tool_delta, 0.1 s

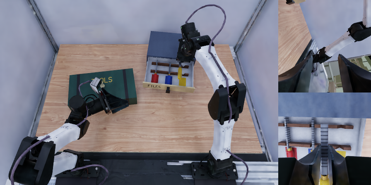R 195 776 663, -4 81 59, 98 13 -12, 12. L -72 754 408, 91 -4 42, 7 -97 -24, 45. Camera 974, -1 85 52, 100 1 0

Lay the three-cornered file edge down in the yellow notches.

R477530513485491492488 L491490496503497496501
